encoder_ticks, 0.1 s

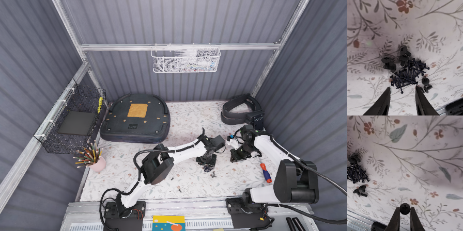R joints -3 81 50 -61 -12 -18, 215 -279 61, -2 22 -97, 27 -94 -22, 14. L joints -62 129 107 -58 7 -43, 202 -130 41, -2 -20 -98, -35 -92 20, 33. Camera -126 63 881, 64 -1 -77, -3 -100 -1
2014,2972,2619,1357,1912,1841,14,1338,3521,3268,1391,2132,1561,33

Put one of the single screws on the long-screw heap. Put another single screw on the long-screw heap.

2130,2921,2572,1392,1890,1955,0,1370,3435,3170,1388,2131,1658,33
